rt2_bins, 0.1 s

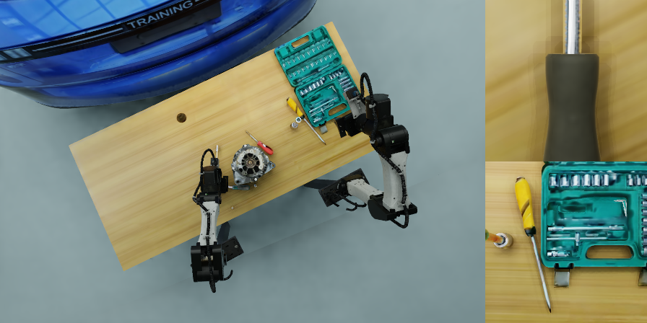R 269 -361 317, 47 -2 -88, -2 -100 2, 94. L 297 163 16, 25 -15 -96, -50 -87 1, 68. Camera 264 58 1376, 3 -2 -100, -47 -88 1

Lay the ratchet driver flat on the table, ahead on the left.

0 128 128 128 128 128 128 0 128 128 128 128 128 128 70
